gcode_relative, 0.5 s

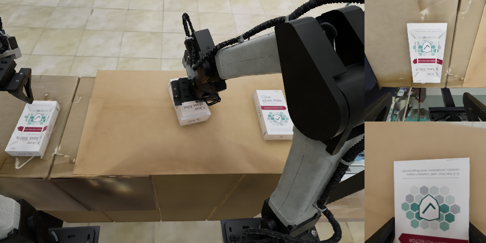R 385 -85 23, 38 21 -90, 22 -97 -13, 83. L 296 341 140, -2 0 -100, -5 -100 0, 93. Camera -52 -20 558, 55 -6 -84, -5 -100 4

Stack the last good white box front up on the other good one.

T1 G91 G1 X-5.1 Y-22.8 Z39.2 A0.2 B-3.5 C-1.6 S81.6
T2 G91 G1 X0.0 Y0.0 Z0.0 A0.0 B0.0 C0.0 S93.9
